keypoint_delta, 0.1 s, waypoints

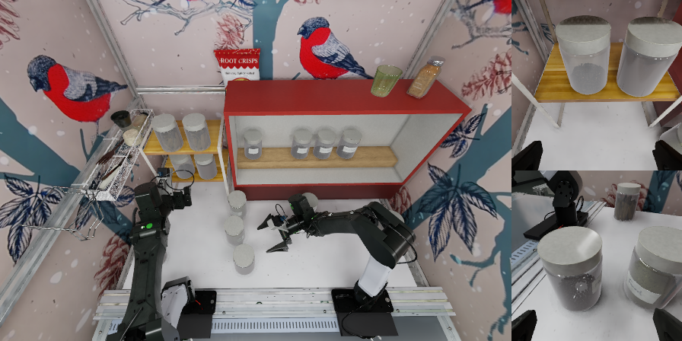R 33 773 314, -90 28 -33, -34 0 94, 91. L -291 625 443, -1 44 90, 100 0 1, 92. Camera 883, 0 76 65, 100 0 0

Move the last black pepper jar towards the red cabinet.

R494518489516492482499502485 L499500500502499500502500500
